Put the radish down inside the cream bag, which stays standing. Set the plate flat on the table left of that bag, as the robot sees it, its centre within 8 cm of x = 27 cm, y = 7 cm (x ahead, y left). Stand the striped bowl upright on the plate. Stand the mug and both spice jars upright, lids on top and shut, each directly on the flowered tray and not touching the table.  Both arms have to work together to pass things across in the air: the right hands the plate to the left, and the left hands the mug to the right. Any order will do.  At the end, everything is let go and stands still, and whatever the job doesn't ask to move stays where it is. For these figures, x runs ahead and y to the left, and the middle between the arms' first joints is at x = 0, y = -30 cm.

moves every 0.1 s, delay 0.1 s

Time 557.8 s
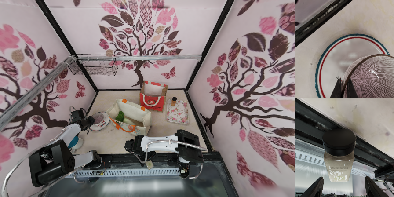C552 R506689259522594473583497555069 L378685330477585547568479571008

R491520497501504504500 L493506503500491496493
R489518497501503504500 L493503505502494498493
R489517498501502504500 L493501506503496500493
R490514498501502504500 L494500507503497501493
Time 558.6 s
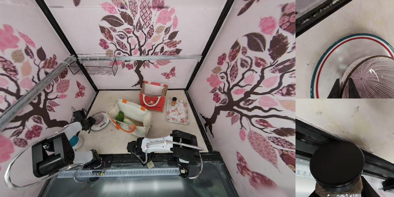C552 R506697258520594471586497551047 L376690331478587544560476576022

R493503498501500502460 L499503497
R493503498501500502460 L499503496
R493503498501500502460 L500503496
R493503498 L500504496
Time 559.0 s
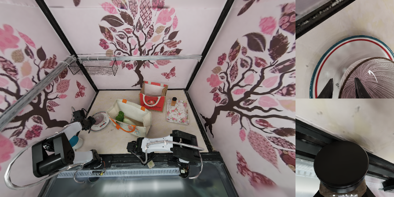C552 R506697258520594471586497551043 L376689332478586545560476576033

R493497498 L500500495
R492491499501500503490 L501496494
R494477498501500503490 L501490493
R495464498502500503490 L502483492
R509462495504500504490 L502477492
R525465492507501505490 L502475493
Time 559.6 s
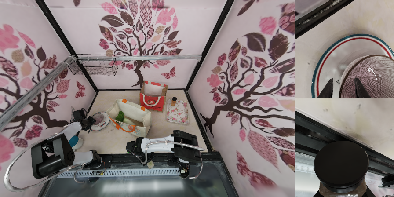C552 R505693258519594472586498551043 L377687331478587544560476576033

R540473490508501504490 L502479491
R536484494507502500490 L502487491
R533491507509503500490 L502485488497497500500
R531495519511504502490 L503479487497495500500
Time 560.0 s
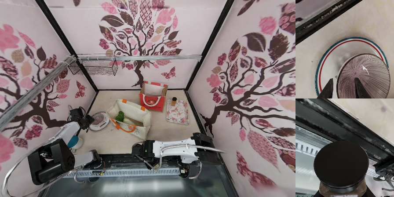C552 R514686254515596476586500552043 L377682330478586545560476576033

R538496525512504504490 L502472486498494501500
R528495522510504504490 L500477487498494502500
R522496529511504504490 L501486485496492502500
R519499535512503503490 L501494483495490502500
